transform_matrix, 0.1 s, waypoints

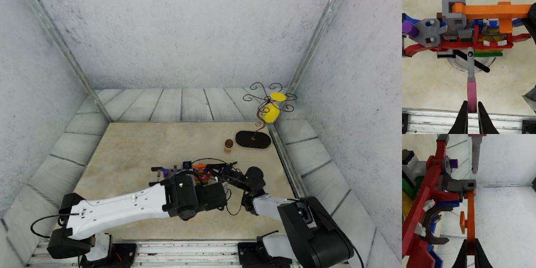R 277 -92 198, 42 90 3, 0 -4 100, 9. L 160 -17 215, 49 3 -87, 8 -100 1, 9. Camera -55 -55 792, 66 -1 -75, -1 -100 0
right matrix: -0.905 0.003 0.425 0.277 0.425 -0.037 0.905 -0.092 0.019 0.999 0.032 0.198; gripper: 0.009
left matrix: 0.869 0.084 0.487 0.160 0.078 -0.996 0.032 -0.017 0.488 0.010 -0.873 0.215; gripper: 0.009

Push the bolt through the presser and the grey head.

right matrix: -0.905 0.004 0.424 0.276 0.424 -0.038 0.905 -0.092 0.019 0.999 0.033 0.199; gripper: 0.000
left matrix: 0.875 0.091 0.475 0.160 0.065 -0.995 0.071 -0.006 0.479 -0.031 -0.877 0.214; gripper: 0.000
